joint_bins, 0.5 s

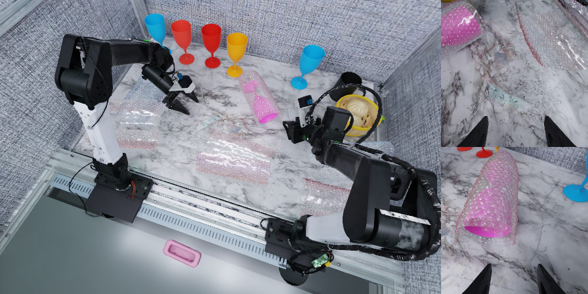R joints 4 88 35 13 -28 -20, 371 -200 85, 64 51 -57, 61 -79 -2, 49. L joints -1 114 78 -66 53 106, 319 165 98, -14 -80 -59, -98 18 0, 59. Camera -91 -80 710, 41 13 -90, 30 -95 0

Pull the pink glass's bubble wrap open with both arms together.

141 163 132 166 143 139 137 128 129 128 128 129 129 160
